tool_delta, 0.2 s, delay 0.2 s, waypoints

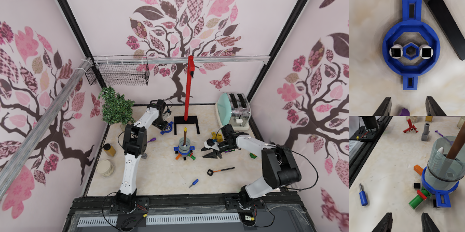R 168 776 367, -86 49 -11, -11 1 99, 35. L -99 829 587, 8 99 13, 80 2 -60, 41. Camera 894, -1 76 65, 100 1 0

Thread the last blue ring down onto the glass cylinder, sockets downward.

R500500500500500500502 L492504543499497500501
